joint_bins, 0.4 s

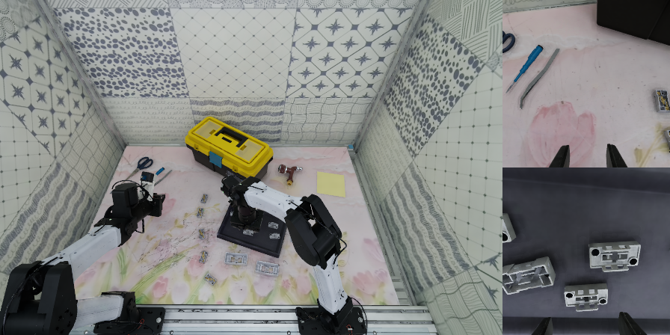R joints 41 117 89 -62 0 55, 286 -49 51, -1 -1 -100, -23 -97 1, 49. L joints -1 73 34 4 6 6, 373 278 125, 80 -14 -59, -17 -99 0, 29. Camera -109 -63 886, 63 0 -77, 0 -100 0

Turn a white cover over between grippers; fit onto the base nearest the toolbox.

128 131 123 137 128 128 140 128 128 128 128 128 128 84
